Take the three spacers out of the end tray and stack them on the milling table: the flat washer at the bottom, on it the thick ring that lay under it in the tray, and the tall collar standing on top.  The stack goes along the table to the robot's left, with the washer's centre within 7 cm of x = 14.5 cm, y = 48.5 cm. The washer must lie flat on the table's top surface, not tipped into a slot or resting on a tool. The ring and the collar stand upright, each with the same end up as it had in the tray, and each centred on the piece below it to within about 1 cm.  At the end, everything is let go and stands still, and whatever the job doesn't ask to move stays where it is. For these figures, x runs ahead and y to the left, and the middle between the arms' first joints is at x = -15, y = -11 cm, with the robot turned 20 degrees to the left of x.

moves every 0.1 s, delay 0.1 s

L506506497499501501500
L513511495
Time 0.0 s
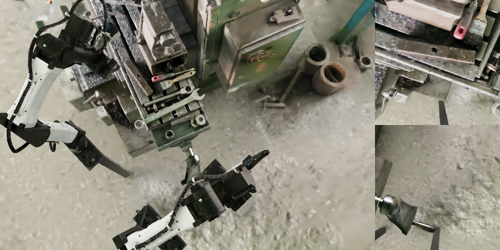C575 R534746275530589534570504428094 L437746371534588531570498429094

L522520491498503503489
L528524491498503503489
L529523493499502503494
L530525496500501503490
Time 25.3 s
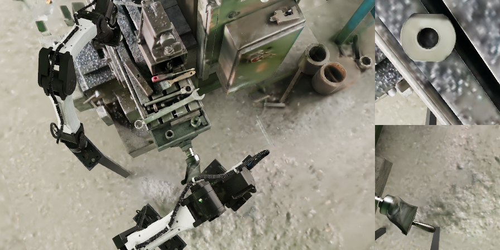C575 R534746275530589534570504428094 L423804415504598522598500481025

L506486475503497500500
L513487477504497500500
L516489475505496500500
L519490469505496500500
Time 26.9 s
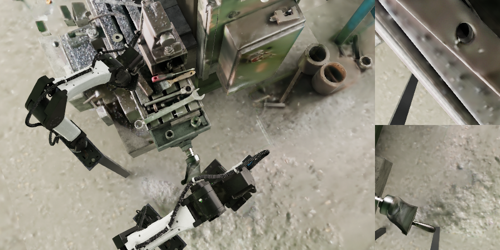C575 R534746275530589534570504428094 L443807371502598517598502479025

L527492476507498498500
L528493478507499498500
L529493479506501498500
L532495481505504498500
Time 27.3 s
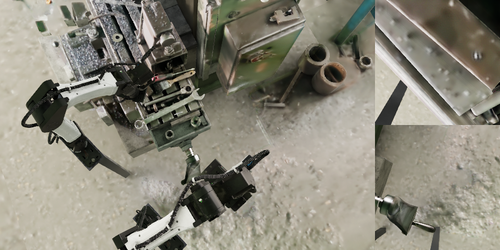C575 R534746275530589534570504428094 L452808359503598518596502473025

L535497483504506498500
L539498486504508499500
L532495495504505498500
L536493497504508497500
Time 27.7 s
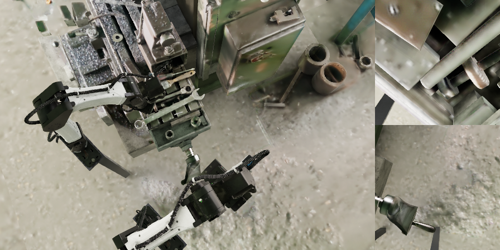C575 R534746275530589534570504428094 L460810350504599516592503461025

L541493496503511497500
L542494495503512497500
L546495491501517498500
L548496491500520498500
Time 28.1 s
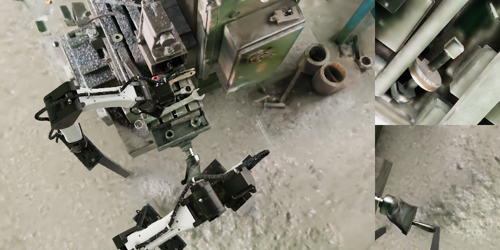C575 R534746275530589534570504428094 L471810348506599516586503449025

L541495495500517498500
L539496493499519499500
L540497491499522500500
L547498489498526501500
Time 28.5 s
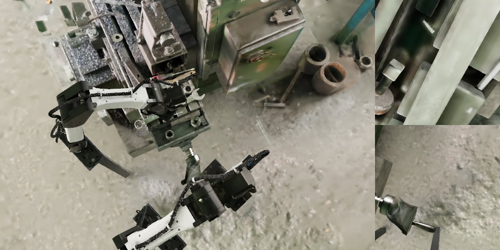C575 R534746275530589534570504428094 L481811346509599514577502436025

L549499487498528502500
L544501486497526503500
L538501488498523503500
L527501489498518503500
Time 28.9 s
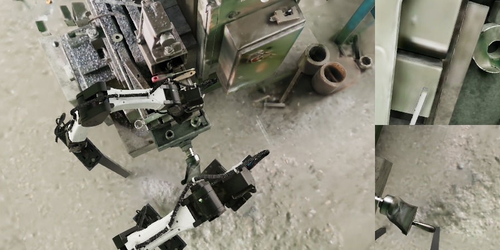C575 R534746275530589534570504428094 L497812343510599509557501418025

L521502490499514502500
L518503491499510502500
L518503493499508501500
L517503493499507501500
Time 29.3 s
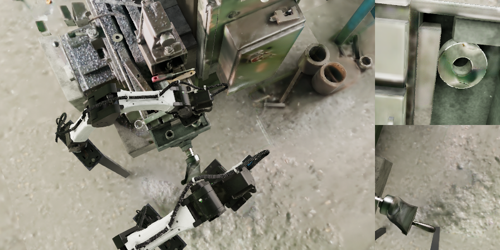C575 R534746275530589534570504428094 L502814341509599507549501413025

L514502494499505501500
L511500495499504500500
L510500495500503500500
L511500495500503500500
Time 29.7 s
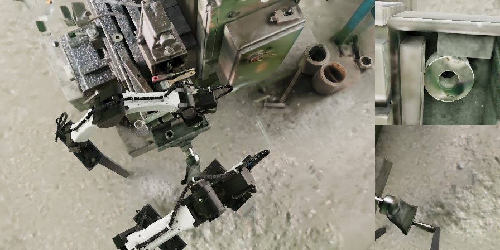C575 R534746275530589534570504428094 L504815340509599506546501411025

L514501495500503500500
L513502495500503500500
L510501496
L506500497
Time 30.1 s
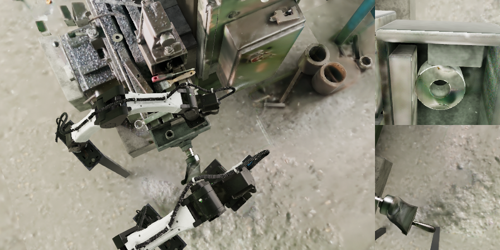C575 R534746275530589534570504428094 L506816339509599506545501411025

L506498497
L506498498
L506498498
L505499498
